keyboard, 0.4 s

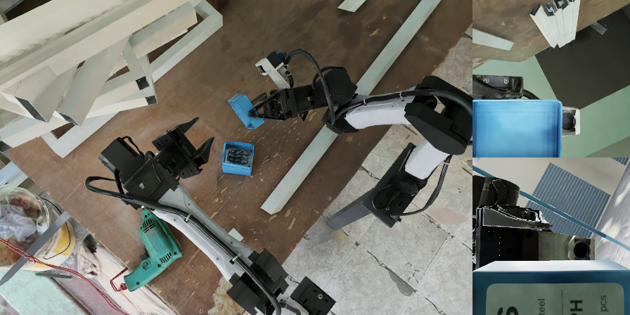R 30 881 347, -94 -17 -31, -28 89 37, 59. L -71 855 295, 52 40 75, -60 -46 66, 46. Camera 1135, 0 96 27, 100 0 0

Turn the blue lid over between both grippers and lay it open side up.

R> r1 x6 L> d6 f4 w7 x1
